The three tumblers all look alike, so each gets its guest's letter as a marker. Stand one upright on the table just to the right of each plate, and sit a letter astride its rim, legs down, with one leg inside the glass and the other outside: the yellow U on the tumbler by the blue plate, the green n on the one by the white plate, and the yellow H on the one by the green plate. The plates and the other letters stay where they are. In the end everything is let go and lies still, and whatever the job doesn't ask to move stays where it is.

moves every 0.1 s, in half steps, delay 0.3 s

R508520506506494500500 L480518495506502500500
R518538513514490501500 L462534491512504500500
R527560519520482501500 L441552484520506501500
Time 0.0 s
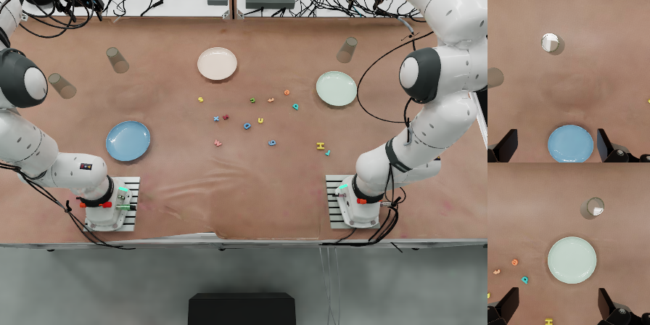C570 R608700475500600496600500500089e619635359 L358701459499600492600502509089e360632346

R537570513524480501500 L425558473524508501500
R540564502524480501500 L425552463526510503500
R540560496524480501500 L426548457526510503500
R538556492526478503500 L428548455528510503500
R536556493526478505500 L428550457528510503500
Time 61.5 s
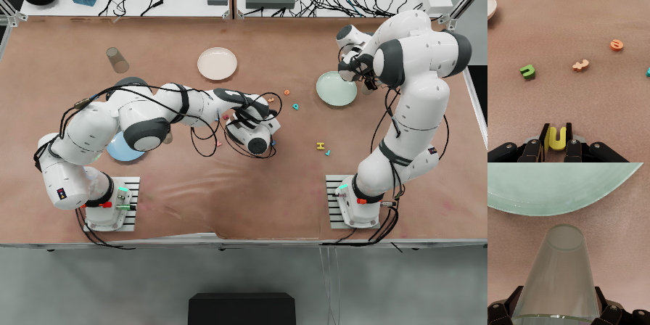C570 R657780454567574489516501599079e611646377 L520797414510571570599500486022e426673351

hold
R500500502500500500514 L492474498496502502490
R500500502500500500510 L482450495492502502490
R500500502500500500510 L454440488480506503490
R500500502500500500506 L431438479470508507490
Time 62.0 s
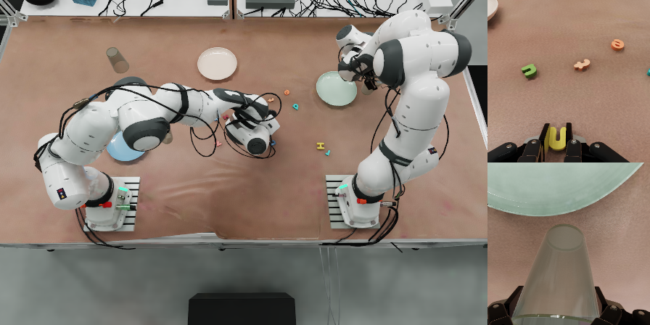C570 R657780454566574489516501599079e611646377 L520797414510571570599500486022e425672351

L419450475466508509490
L405460470462508510490
L401470464459508512490
L411478462461508512490
L411478462459510512490
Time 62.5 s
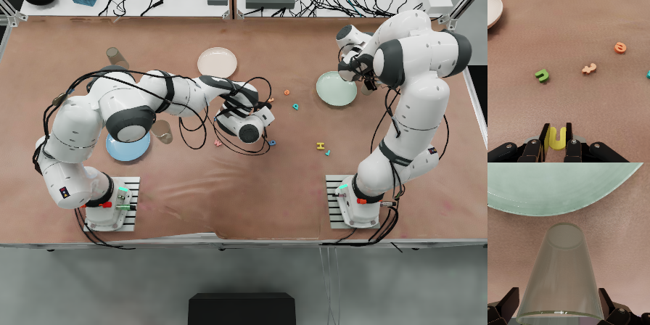C570 R657780454566574489516501599089e611646377 L513788413512578561598498482022e417662353

L411478462460510510490
L419478465462510510490
R486484501 L415476467462510508490
R472466503 L415472465460510510490
R466458503 L423474465464510509490
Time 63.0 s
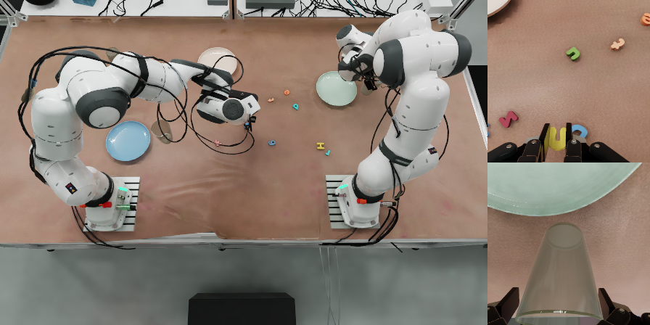C570 R657780454566574489516500599089e611646377 L496784408509591540598500478022e403651356

R450442488 L423472467466510509490
R437432470500504502500 L423472467466510511490
R426426455500506502500 L421470465463512513490
R438442456500506504500 L445476472472508511490
R439458434500508504500 L449474472472508509490
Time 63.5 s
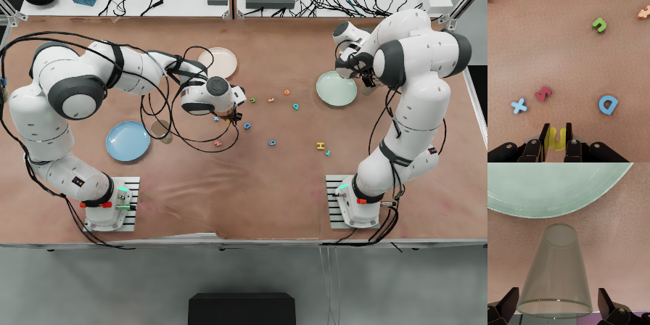C570 R653776456568573490515500599089e611645376 L481780403506598519596500473022e391644357

R443472414500510504500 L449474468470508509490
R440480396500512502500 L441470464466510509490
R448484406500510502500 L453472472472510507490
R448484402502512502500 L451470472472510507490
R448486396502512504500 L449468468468510507490
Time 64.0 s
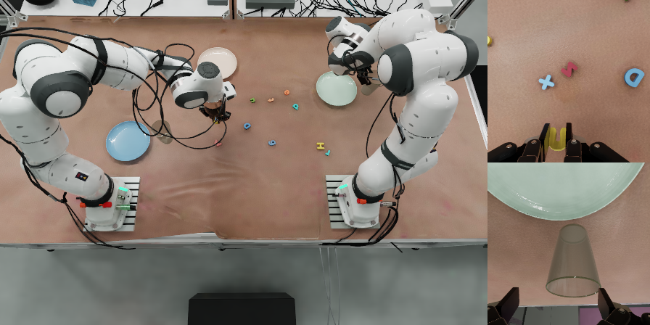C570 R644767451568572488516500599089e610641369 L468777400499600502595501469022e385640356

R446486388502514502500 L443466464464510509490
R454488402502512504500 L459468470470508505490
R452486398502512502500 L459466472470508505490
R450486396502512502500 L461464468468508505490
R446486388502512502500 L453460464464510507490
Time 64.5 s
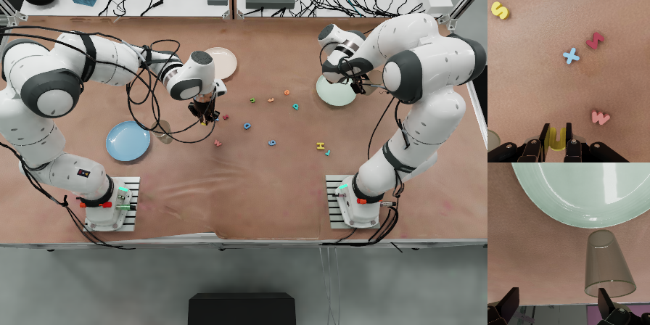C570 R636766438568571485520501598089e610637362 L455775396491599486593503464022e380638354

R454488402502512502500 L469462471468508503490
R454488400502512502476 L471460473468508503490
R454488396502512502476 L469458473466508503490
R450488388502512502476 L463456471462508505490
R458488402502510502492 L477460475466506501490
